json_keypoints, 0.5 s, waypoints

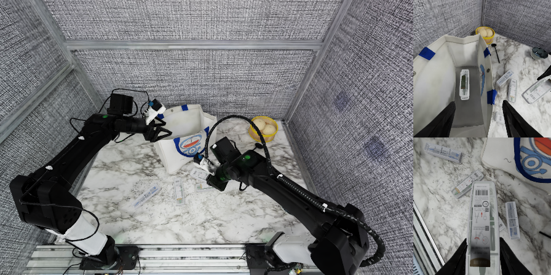R 244 -78 175, 23 40 -89, 88 -48 1, 41. L 419 111 281, 38 -75 -54, -87 -49 7, 67. Camera -58 -56 795, 64 0 -77, -1 -100 0
{"right": {"points": [215.9, -125.8, 281.5, 216.9, -63.5, 174.5, 270.3, -92.8, 175.2]}, "left": {"points": [374.0, 201.7, 345.8, 381.5, 90.1, 284.4, 457.0, 132.5, 277.9]}}

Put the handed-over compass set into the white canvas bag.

{"right": {"points": [327.8, -114.3, 345.5, 323.8, -25.8, 263.9, 342.8, -22.4, 269.2]}, "left": {"points": [283.8, 225.5, 342.2, 283.0, 115.3, 271.2, 378.6, 141.3, 308.7]}}
